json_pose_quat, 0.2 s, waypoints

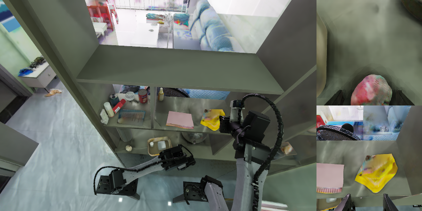R 273 -282 616, 85 -4 -53, -3 -100 3, 41. L 294 -144 14, 71 6 -70, 7 -100 -2, 67. Camera -81 31 1127, 62 1 -79, 6 -100 3
{"right": {"position": [0.273, -0.282, 0.616], "rotation": [0.019, 0.874, -0.006, 0.485], "gripper": 0.041}, "left": {"position": [0.294, -0.144, 0.014], "rotation": [0.021, -0.921, -0.028, -0.389], "gripper": 0.067}}

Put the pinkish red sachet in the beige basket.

{"right": {"rotation": [0.017, 0.877, -0.004, 0.480], "gripper": 0.040}, "left": {"position": [0.295, -0.146, 0.011], "rotation": [0.014, -0.924, -0.026, -0.381]}}
